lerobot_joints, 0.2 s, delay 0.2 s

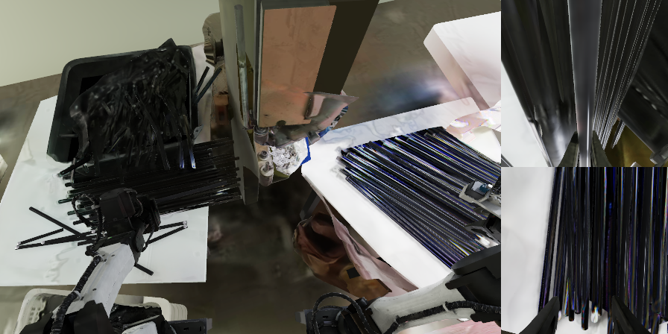R joints -66 116 108 -84 -20 -114, 206 -551 138, 29 18 -94, 72 -69 9, 50. L joints 12 81 32 1 9 -91, 343 274 48, 68 -3 -73, 72 17 67, 10. Camera 54 12 798, 45 -3 -89, -7 -100 0
{"right_j1.pos": -66.1, "right_j2.pos": 116.3, "right_j3.pos": 107.6, "right_j4.pos": -84.0, "right_j5.pos": -20.1, "right_j6.pos": -113.9, "right_grip.pos": 53, "left_j1.pos": 12.1, "left_j2.pos": 81.1, "left_j3.pos": 31.8, "left_j4.pos": 1.2, "left_j5.pos": 9.5, "left_j6.pos": -90.9, "left_grip.pos": 11}

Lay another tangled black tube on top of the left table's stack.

{"right_j1.pos": -66.1, "right_j2.pos": 115.8, "right_j3.pos": 107.9, "right_j4.pos": -84.4, "right_j5.pos": -20.1, "right_j6.pos": -114.6, "right_grip.pos": 53, "left_j1.pos": 8.5, "left_j2.pos": 88.8, "left_j3.pos": 40.4, "left_j4.pos": 8.3, "left_j5.pos": 5.8, "left_j6.pos": -91.8, "left_grip.pos": 0}
